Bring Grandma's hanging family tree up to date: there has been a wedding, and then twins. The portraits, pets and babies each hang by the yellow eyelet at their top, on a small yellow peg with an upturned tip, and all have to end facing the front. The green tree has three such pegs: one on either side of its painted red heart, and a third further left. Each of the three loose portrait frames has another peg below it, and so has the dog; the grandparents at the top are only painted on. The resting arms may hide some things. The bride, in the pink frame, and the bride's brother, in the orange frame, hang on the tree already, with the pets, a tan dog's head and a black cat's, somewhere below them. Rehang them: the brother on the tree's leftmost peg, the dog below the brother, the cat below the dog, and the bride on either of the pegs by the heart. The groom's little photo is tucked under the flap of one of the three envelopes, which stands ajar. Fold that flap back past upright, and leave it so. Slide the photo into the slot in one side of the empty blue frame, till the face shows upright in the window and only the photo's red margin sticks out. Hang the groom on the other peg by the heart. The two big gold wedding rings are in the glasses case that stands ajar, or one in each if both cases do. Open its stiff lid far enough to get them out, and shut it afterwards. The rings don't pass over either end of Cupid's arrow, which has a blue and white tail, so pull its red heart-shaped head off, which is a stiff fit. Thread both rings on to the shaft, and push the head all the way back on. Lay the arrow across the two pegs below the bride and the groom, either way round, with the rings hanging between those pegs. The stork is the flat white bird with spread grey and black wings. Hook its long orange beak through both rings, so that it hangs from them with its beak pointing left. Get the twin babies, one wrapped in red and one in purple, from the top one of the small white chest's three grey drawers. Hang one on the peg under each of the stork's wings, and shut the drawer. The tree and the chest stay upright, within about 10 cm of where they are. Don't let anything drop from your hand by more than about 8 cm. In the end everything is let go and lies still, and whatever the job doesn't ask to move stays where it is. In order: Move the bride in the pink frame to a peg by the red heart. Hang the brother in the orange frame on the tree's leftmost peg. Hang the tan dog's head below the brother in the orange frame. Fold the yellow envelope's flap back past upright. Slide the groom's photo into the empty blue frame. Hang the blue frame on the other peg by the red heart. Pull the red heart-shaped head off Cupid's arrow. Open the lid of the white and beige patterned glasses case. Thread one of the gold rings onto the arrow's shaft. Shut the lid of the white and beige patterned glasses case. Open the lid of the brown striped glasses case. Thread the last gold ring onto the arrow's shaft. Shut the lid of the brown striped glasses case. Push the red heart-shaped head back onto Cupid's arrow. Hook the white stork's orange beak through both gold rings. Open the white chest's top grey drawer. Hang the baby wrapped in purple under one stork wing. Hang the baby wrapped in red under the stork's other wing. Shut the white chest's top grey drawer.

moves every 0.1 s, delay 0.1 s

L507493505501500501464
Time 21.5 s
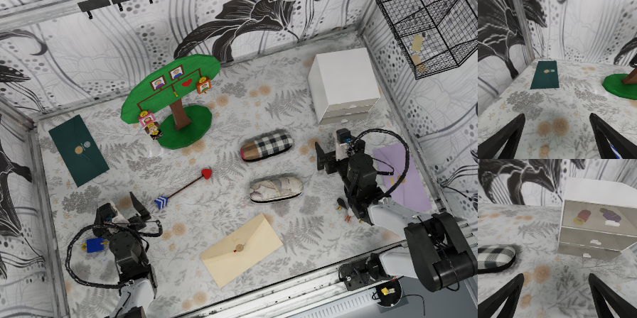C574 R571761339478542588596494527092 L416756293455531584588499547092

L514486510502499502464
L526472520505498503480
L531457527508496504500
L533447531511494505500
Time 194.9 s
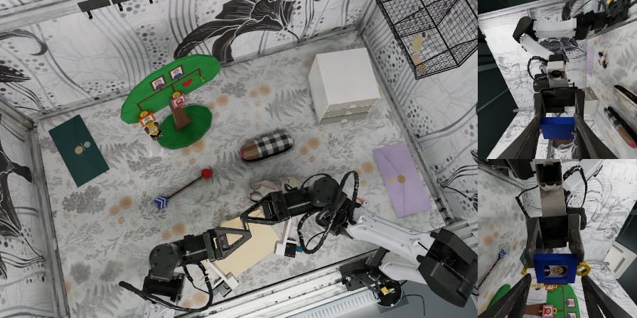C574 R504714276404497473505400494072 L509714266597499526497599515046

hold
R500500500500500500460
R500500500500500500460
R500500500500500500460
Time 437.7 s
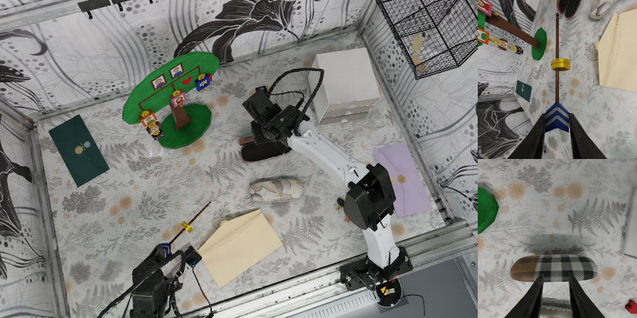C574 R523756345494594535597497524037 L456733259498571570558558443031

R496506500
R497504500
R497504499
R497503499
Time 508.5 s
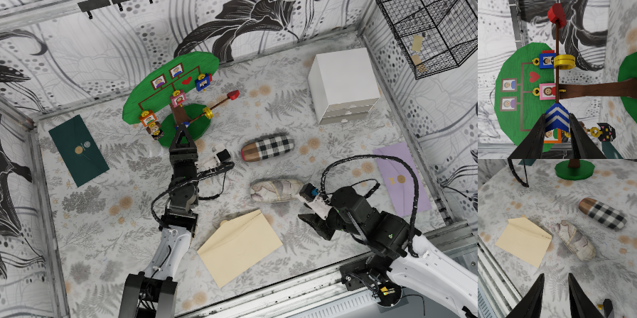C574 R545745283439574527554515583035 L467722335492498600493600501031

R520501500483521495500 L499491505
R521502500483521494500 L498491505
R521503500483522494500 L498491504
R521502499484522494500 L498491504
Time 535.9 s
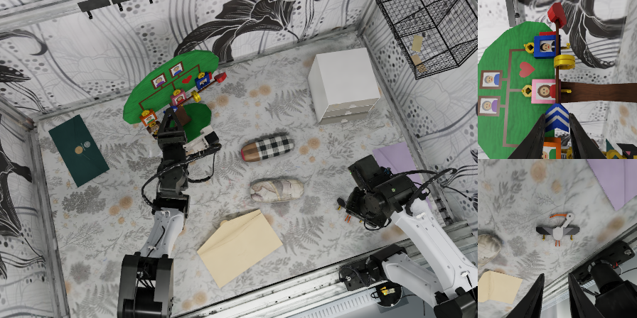C574 R582752283501600498586499449035 L459721346489495599496600505031

L497505505
L497507504
L495508503
L494508503
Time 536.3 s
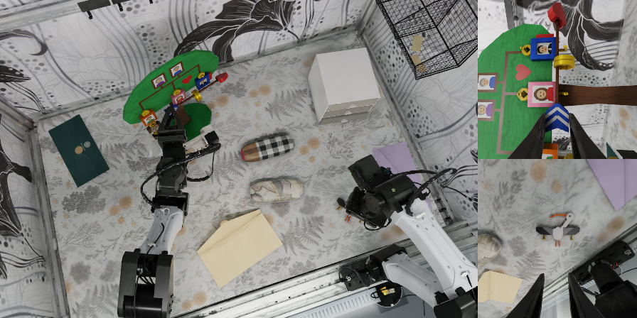C574 R582752283501600498586499449035 L459722347491495600496600504031

L493508502
L492507502501497500490
L491506501501497499490
L491505501500496500490
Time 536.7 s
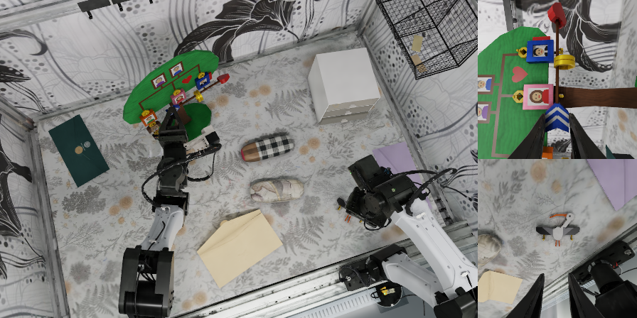C574 R582752283501600498586499449035 L460724348493495600496600505031

L490505500499496500490
L490505500499496500490
L490505500499496499490
L490505500499496500490
L490505500499496500490
L490505500499496500490
L490505500499496500490
L490505500499496500490
L491505500499496500490
L493501498499497500490
L496497497499497500490
L498493495
L501489493499498500490
L505486489
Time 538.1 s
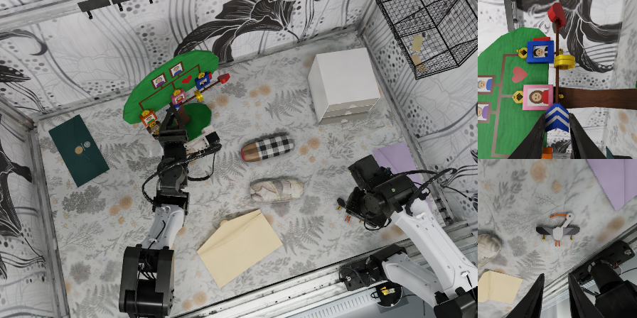C574 R582752283501600498586499449035 L460724348493494600496600505031

L508482485
L513482478
L518483472
L524489468502500500490
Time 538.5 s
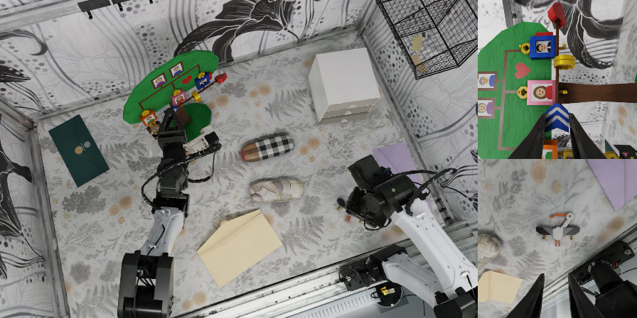C574 R582752283501600498586499449035 L459722345489496599496600503031

L526493467502500500490
L523494468502499500490
L519490469504498500490
L513484476505499499490
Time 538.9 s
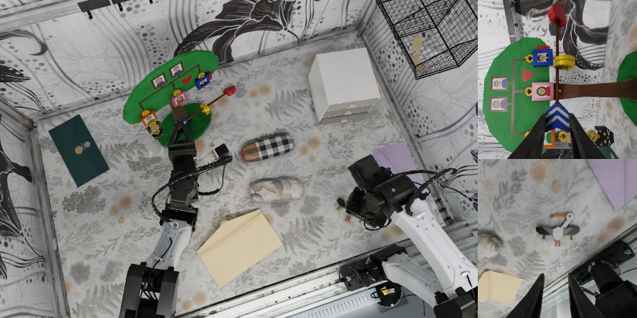C574 R582752283501600498586499449035 L466725337488499599495600500031

L505483487506499499490
L499484497506500499490
L501486498505501499490
L500489501505502499490
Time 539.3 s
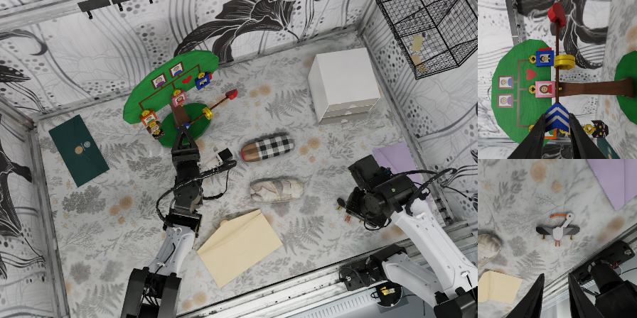C574 R582752283501600498586499449035 L467724334486498599495600501031

L500490503504502499490
L501491505504502499490
L503491504504503499490
L504492504504503499490
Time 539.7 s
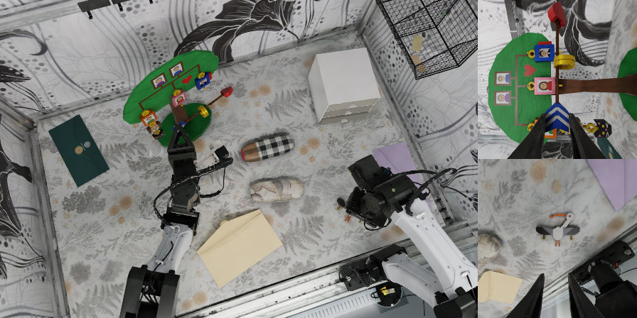C574 R582752283501600498586499449035 L464724336484498599495600502031

L504493504504504500490
L503492506504504499490
L505491504504504499490
L507489502504504499490
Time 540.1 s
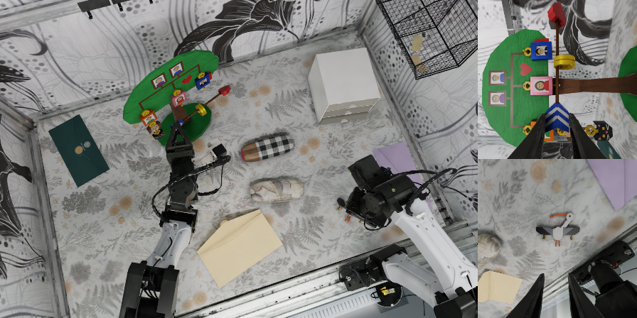C574 R582752283501600498586499449035 L462725337484498599495600502031

L509489500504504499490
L509489500504504499490
L509489499504504499490
L509489499504504499490
L509490499504504499490
L508490499504503499490
L508490499503503499490
L508490499503503499490
L508490499503503499490
L508490499503503499490
L508490499503503499490
L508490499503503499490
L508491499503503499490
L507491499503503499490
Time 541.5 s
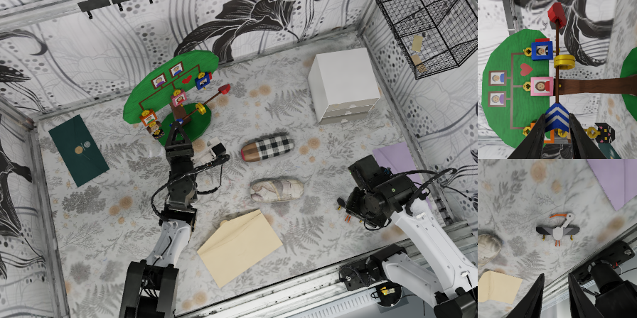C574 R582752283501600498586499449035 L462725338485497599495600502031

L505492499503502499490
L504492499503502499490
L504493499
L504493499
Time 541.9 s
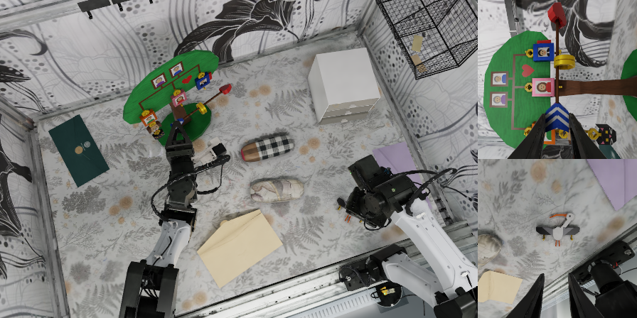C574 R582752283501600498586499449035 L463724338486496599495600503031

L504494499
L503494499
L503494499
L503495499
L504494499
L503494499
L503495499
L503495499
L504495499
L504495499
L503495499
L502495499
L502496499
